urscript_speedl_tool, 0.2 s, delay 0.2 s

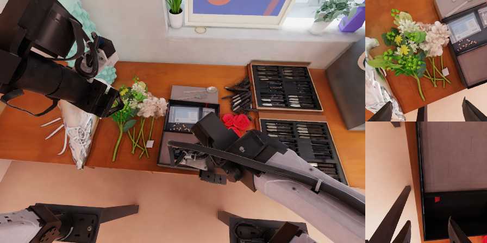R 53 498 91, -21 97 10, 18 -6 98, 41. L -199 329 222, 18 93 33, 88 0 -48, 78. Camera 572, -3 90 43, 100 3 0

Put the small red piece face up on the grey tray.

speedl(in_tool([-0.057, 0.025, -0.001, -0.07, -0.17, -0.11]), a=5) # right
rq_move(208) # right
speedl(in_tool([0.000, 0.000, 0.000, 0.00, 0.00, 0.00]), a=5) # left
rq_move(37) # left
